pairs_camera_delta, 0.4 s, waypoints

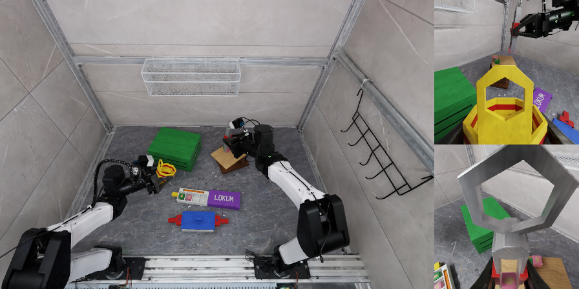R 46 -23 837, -67 -31 67, 71 -51 48, 26. L -202 108 796, 85 -31 43, 53 58 -62, 67. Camera 877, 1 -65 -76

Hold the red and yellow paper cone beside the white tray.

R: position x=-67 y=+160 z=+11 rotation rx=+0.8 ry=-18.9 rz=-23.2 grip=-6 | L: position x=+0 y=+0 z=+0 rotation rx=-0.1 ry=+0.0 rz=+0.0 grip=-7
